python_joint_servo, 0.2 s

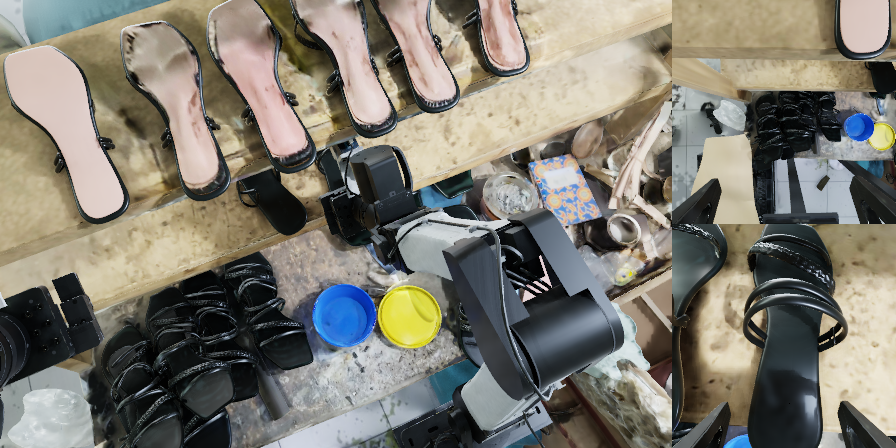R joints 1 99 37 15 -1 -1, 397 -173 273, 68 3 -73, 3 -100 -1, 79. L joints 12 78 97 -84 5 11, 275 223 548, 42 0 -91, -1 -100 0, 94. Camera 60 4 1056, 35 -16 -92, -41 -91 0
right.servo_j([0.010, 1.724, 0.652, 0.255, -0.026, -0.014])
right.gripper.move(0.079)
left.servo_j([0.210, 1.359, 1.686, -1.473, 0.089, 0.197])
left.gripper.move(0.094)

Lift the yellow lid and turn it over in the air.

right.servo_j([0.003, 1.671, 0.641, 0.194, -0.018, -0.026])
right.gripper.move(0.080)
left.gripper.move(0.095)
